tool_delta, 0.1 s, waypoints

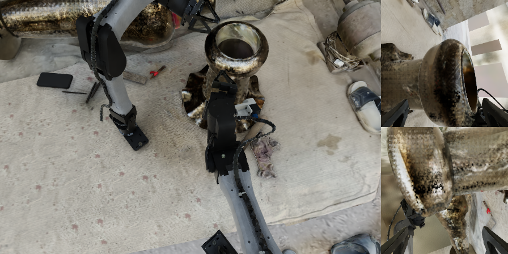R 79 538 335, 6 25 97, -15 96 -24, 93. L 65 506 535, 87 35 -36, 16 -87 -46, 93. Camera 841, 0 93 36, 100 0 0

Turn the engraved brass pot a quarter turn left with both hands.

R499497509499501501500 L503497510500500500500
